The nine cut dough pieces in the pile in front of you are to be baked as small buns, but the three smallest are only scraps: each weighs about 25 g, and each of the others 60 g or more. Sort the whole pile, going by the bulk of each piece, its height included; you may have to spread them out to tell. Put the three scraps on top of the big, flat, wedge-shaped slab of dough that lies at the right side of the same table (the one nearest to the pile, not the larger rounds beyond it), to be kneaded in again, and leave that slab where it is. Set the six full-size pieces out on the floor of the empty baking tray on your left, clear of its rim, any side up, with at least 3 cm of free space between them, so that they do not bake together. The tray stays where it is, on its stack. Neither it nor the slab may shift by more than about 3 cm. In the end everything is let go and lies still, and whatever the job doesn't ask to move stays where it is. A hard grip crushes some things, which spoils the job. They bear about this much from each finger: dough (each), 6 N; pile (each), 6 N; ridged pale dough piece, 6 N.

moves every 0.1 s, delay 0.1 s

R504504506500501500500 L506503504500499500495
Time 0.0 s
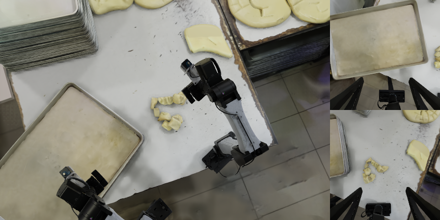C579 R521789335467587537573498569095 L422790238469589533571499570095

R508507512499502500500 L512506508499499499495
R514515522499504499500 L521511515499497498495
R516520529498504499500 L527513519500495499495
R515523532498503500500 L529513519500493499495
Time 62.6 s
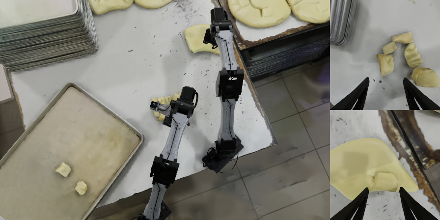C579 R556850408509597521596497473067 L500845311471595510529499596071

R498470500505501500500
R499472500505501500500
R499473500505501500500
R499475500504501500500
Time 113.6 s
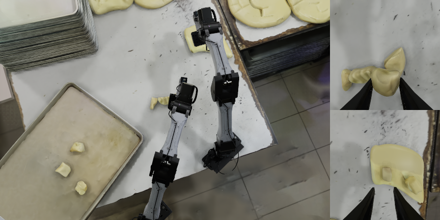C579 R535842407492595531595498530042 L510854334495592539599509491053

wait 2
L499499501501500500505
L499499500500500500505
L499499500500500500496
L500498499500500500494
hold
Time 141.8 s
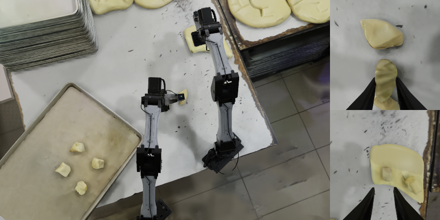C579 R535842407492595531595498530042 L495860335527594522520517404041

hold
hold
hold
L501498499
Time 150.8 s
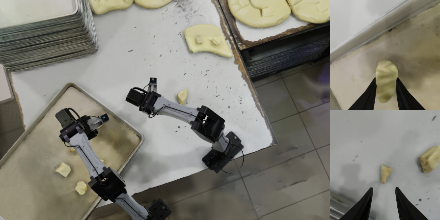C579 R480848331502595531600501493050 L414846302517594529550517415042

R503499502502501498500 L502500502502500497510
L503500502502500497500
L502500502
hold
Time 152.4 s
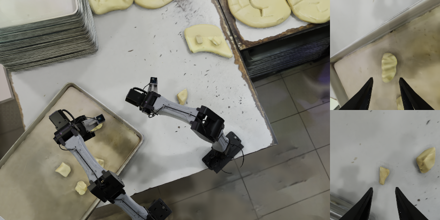C579 R481847332504594533600499491050 L412837300519593531551518416055

L500487495
L500488495
L501491496
L501493496
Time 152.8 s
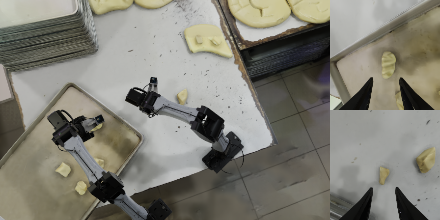C579 R481847332504594533600499491050 L412835300519593531551518416055

L501494497
L500495498
L500495498
L500495499
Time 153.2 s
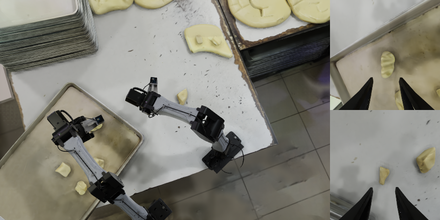C579 R481847332504594533600499491050 L412834299520593531551517416055

L500495499
L500496499
L500498499
hold
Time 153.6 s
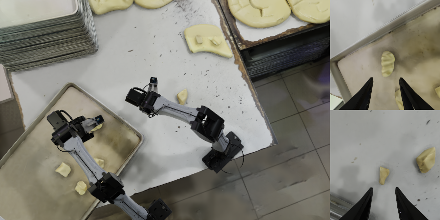C579 R481847332504594533600499491050 L412833299519593531551518416055

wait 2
R500508502
R501516504
R502525507
R502529509
R500527510
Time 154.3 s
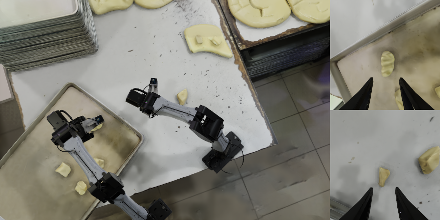C579 R481852332505595532600498492050 L412833299519593531551517416055

R499522510
R499517509
R499513507
R500512506
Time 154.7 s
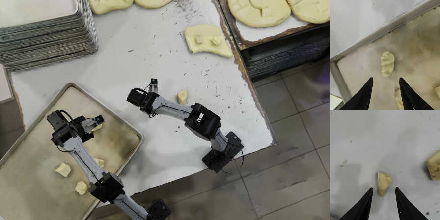C579 R481858334505595532600498491050 L412833299519593531551517416055

R501512506
R502513505
R503511505
R503511504
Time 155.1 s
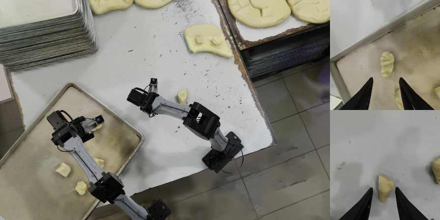C579 R481860335504594533600499492050 L412834299520593531551517416055

R503510505
R503508504
R503507503
R503505502
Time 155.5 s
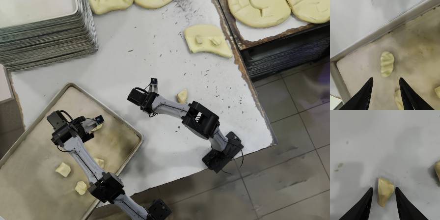C579 R481862336504594533600499492050 L412834299520593531551517416055

R503505502
R503505502
R503505502
R503504501
R502503500
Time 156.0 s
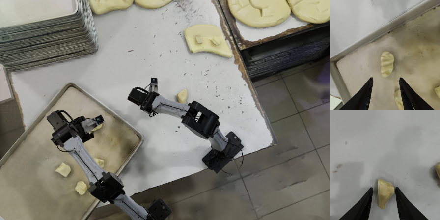C579 R481863336504594532600499492050 L412834299520593531551517416055

hold
hold
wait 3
R500500500500500499495
R500500500500500499495
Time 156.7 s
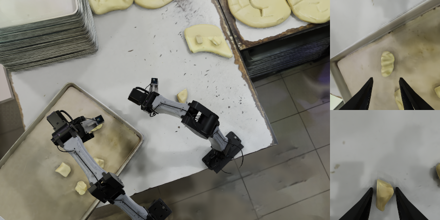C579 R482863336504595532600499492049 L412833299519593531551518416055

R500500500500500500495
R500499501500500500495
R500499500500500500495
R500499500500500499495
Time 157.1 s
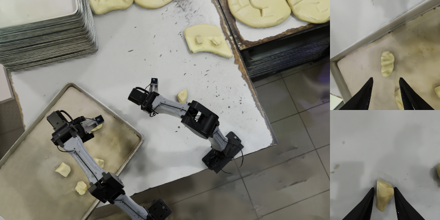C579 R481863336504595532600499492043 L412833299519593531551518416055

R500499500500500500495
R499499501500500500495
hold
hold
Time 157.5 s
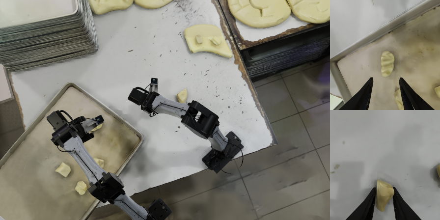C579 R481863336504595532600499492037 L412833299519593531551518416055

hold
hold
hold
hold
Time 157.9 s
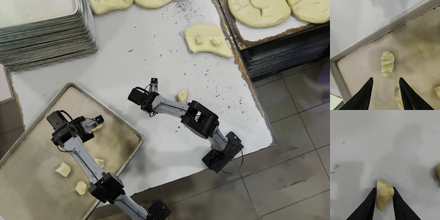C579 R481863336504595532600498492036 L412833299519593531551518416055

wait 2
R500499500501500500505
R500499500501500500505
R500499500501500500496
R500499500501500500494
hold
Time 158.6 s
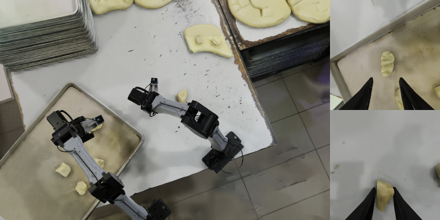C579 R481863336504595532600498492037 L412833299519593531551518416055

hold
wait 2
R501500501500501500505
R501500501500501500505
R501500501500501500496
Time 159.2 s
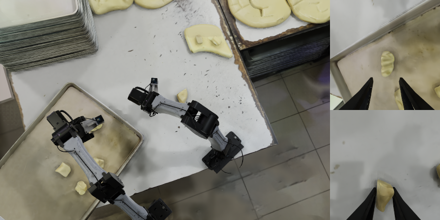C579 R481863336504595532600498492037 L412833299519593531551518416055

R500499500500500500494
hold
hold
hold
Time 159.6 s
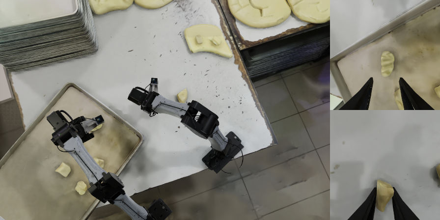C579 R481863336504595532600498492034 L412833299519593531551518416055

hold
R500500500500500500505
R500500500500500500505
R500500500500500500496
R500499500500500500494
hold
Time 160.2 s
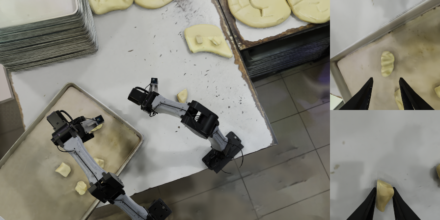C579 R481863336504595532600498492034 L412833299519593531551518416055

hold
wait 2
R500493500
R500486500
R499469500
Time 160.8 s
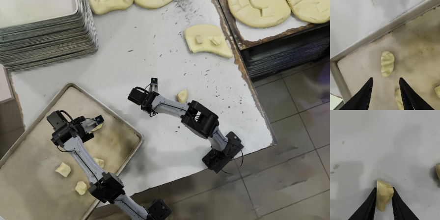C579 R482863336505595532600497492033 L412833299519593531551518416055

R498453501
R499448501
R501449500
R504465497
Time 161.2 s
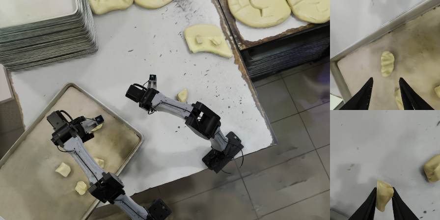C579 R480852337504595532600499492033 L412833299519593531551518416055

R506479496
R506489496
R504492498
R500491500
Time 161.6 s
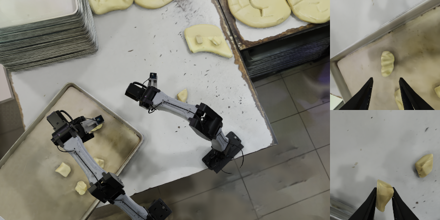C579 R481847336506595531600497492033 L412833299519593531551518416055

R499491501
R498491501502500503500
R498491501502500503500
R498492501502500503500
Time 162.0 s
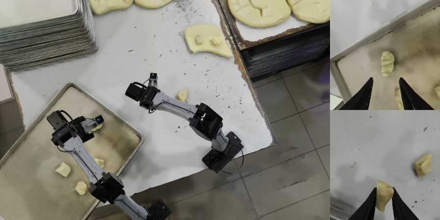C579 R482846336506595531600496492033 L412833299519593531551518416055

R499495501
R499498501
hold
R500502500
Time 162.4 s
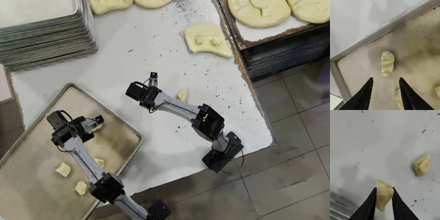C579 R481844336504594533600499492033 L412833299519593531551518416055

hold
R500502500
hold
R501502500
hold
R501502499
R501502499
R506502506 L507500503500499500513
R511501512 L515501505500497499513
R519500523 L528501510500494498507
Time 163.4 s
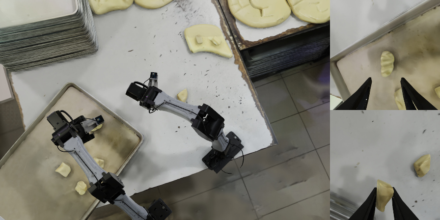C579 R482845337504594533600498491033 L412834298520593531552517416064

R524497531501499500500 L538497516501491498500
R524495534 L543494522503490498500
R522494534502497501500 L542494524503489498500
R521495533502495501500 L539496523503487498500
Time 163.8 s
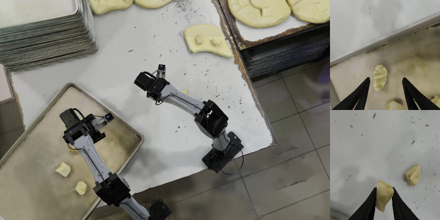C579 R491845347507594533599497488033 L425836301521593530557513419068

R521496532502495500500 L537498522503487498500
R521496533502495500500 L538499522503487498500
R520495534502495501500 L539497523503486498500
R519495534502495501500 L538496523503486498500
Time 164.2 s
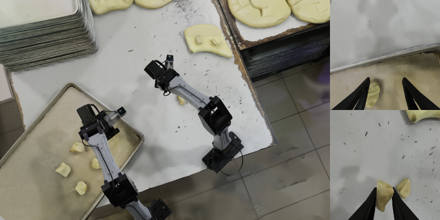C579 R500844358508593535599496487033 L438837305521593531565511425068

R519495536502495502500 L538497522503486497500
R517495537502494502500 L538498522503486497500
R515495538502494503500 L538498521503486497500
R513496540502494503500 L539498522503486497500
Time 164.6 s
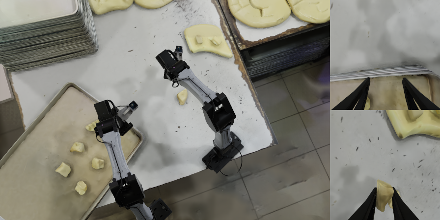C579 R510843369509592537599496487033 L451838310520592533573508432068

R513500540501494503500 L540498523504486497500
R514503539501494502500 L539498522504486497500
R515504538501494502500 L539499522504485497500
R515503539501494502500 L539499523504485497500
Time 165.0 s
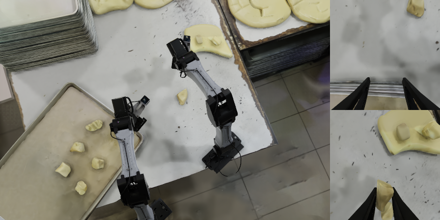C579 R519841382509591540599496487033 L466840315520591535581505441068

R514501540501495503500 L538500523504485497500
R514501542502495503500 L539501523504486497500
R515502541502495502500 L539505523503486497500
R515503540501494502500 L539508522502486497500
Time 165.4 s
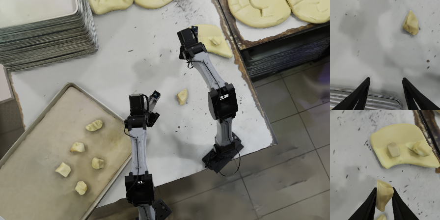C579 R527840392509591541599496487033 L477840319518590539586505449068

R515503540501494502500 L539512523502485496500
R516504540501494502500 L539515525502485496500
R517505537500495502500 L539514526502485496500
R517506536500495502500 L540512528503486497500
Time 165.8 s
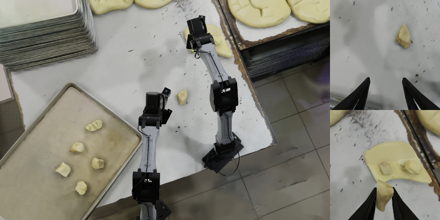C579 R535839405509589545599497487033 L490842322517590540591502459068

R518506536499495502500 L541509529503486497500
R517507535499495502500 L540510528503486497500
R516516533499495502500 L537511525503486497500
R515526530498495502500 L534512522502487497500
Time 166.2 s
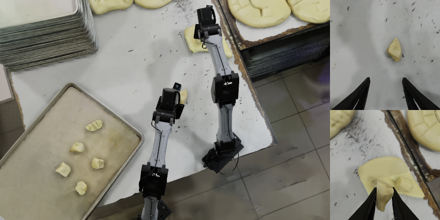C579 R543838417509588547599497487033 L503844328516589543595499468068

R512532525497494502500 L528511520502488497500
R505535518498495503500 L518509517502491498500
R499534510498495503500 L509508512502494500500
R493528507500495503500 L504507510502496501500
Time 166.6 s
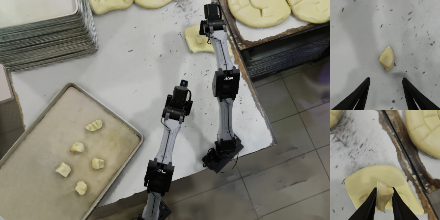C579 R550846423510589545599496487033 L511846331515588544597496476068

R491526508501495503500 L503506510502497501500
R491522507500496503500 L503506510
R491516507501496503500 L503506510
R491513507501496503517 L503506508
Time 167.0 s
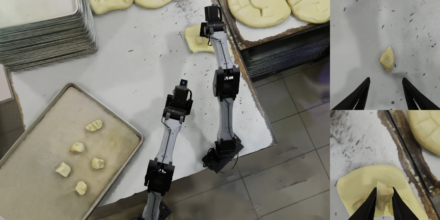C579 R550850423509589545599496488033 L511846332513588545598496479068

R492513506500496503517 L503505505
R492512505500497503510 L503501503
R492513504500497503500 L503498502
R493512504499497503500 L501497501
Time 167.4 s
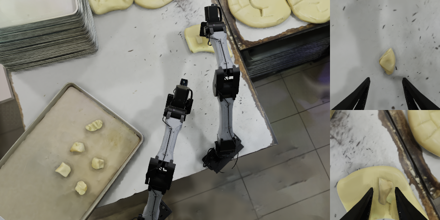C579 R550850424509588546599496489048 L512848333512588546598497480068

R494510502499498502500
R496506500
R498498501
R498490497
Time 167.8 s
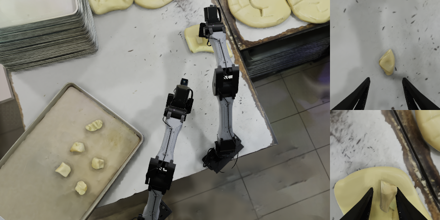C579 R549854425506589545600498491048 L512848333512588547598497480068

R498484494
R497471487
R497459481
R496450476
R497452481
R498455483
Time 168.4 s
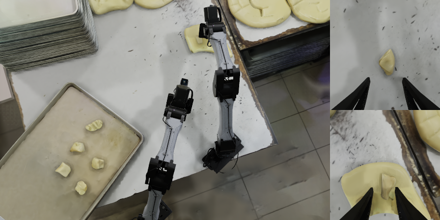C579 R548848422506589545600498492048 L512848333512588547598497480068

R500464483
R500469482
R500469483
R499469485
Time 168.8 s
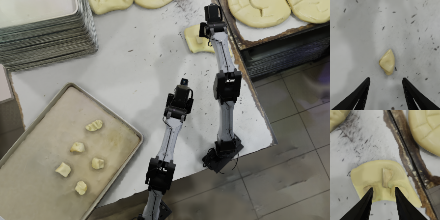C579 R547841419505589545600498492048 L512848333512588547598497480068

R500470486
R500472487
R500473488
R500473488
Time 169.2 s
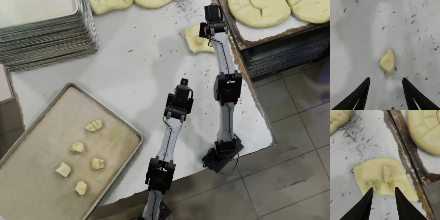C579 R547838417505589544600498492048 L512848333512588547598497480068

R500473489
R500473491503502500500
R500475492503502501500
R500477493503502501500
